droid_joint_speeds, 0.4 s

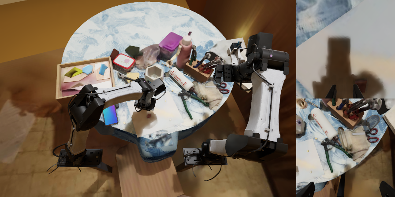R joints -13 78 97 -84 -7 -12, 274 -355 301, 44 2 -90, 0 -100 -2, 95. L joints -54 119 90 -56 -6 -39, 255 -14 48, 14 -1 -99, -26 -97 -3, 25. Camera -127 -16 857, 48 -1 -88, -1 -100 1

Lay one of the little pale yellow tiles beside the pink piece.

[0.00, 0.00, 0.00, 0.00, 0.00, 0.00, 0.00, 0.52, 0.26, 0.44, -0.37, 0.14, 0.42, 0.75]
